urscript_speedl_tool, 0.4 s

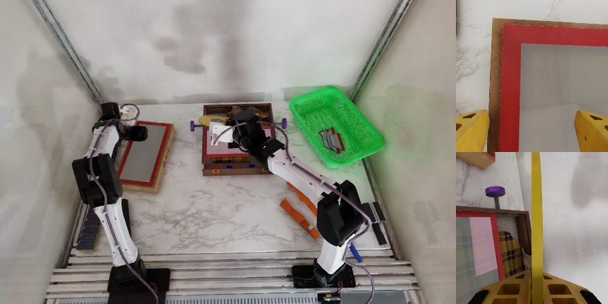R -13 738 565, -47 46 76, 13 -81 57, 4. L -400 915 659, 11 83 54, 99 -6 -13, 60. Camera 986, -1 85 52, 100 1 0

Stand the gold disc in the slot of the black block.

speedl(in_tool([-0.090, 0.020, -0.073, 0.14, -0.22, 0.23]), a=5) # right
rq_move(255) # right
speedl(in_tool([-0.001, 0.032, 0.001, 0.00, 0.01, 0.00]), a=5) # left
rq_move(90) # left
